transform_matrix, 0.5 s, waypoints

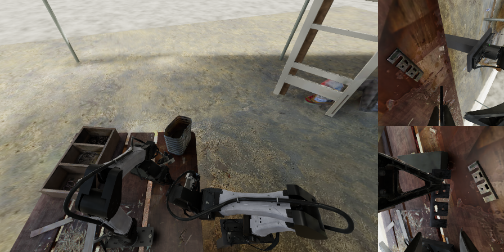R 134 63 136, 44 49 -75, -25 -74 -63, 37. L 197 84 108, -31 -68 -66, -22 -63 75, 3. Camera -91 14 849, 66 -3 -75, -3 -100 1
right matrix: 0.861 -0.252 0.442 0.134 -0.466 -0.738 0.488 0.063 0.203 -0.626 -0.753 0.136; gripper: 0.037
left matrix: 0.925 -0.215 -0.312 0.197 -0.376 -0.627 -0.683 0.084 -0.048 0.749 -0.661 0.108; gripper: 0.003

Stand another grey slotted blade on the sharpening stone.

right matrix: 0.956 0.030 0.291 0.152 -0.035 -0.976 0.215 0.054 0.290 -0.216 -0.932 0.090; gripper: 0.038
left matrix: 0.928 -0.337 -0.157 0.252 -0.371 -0.867 -0.332 0.139 -0.025 0.366 -0.930 0.108; gripper: 0.000
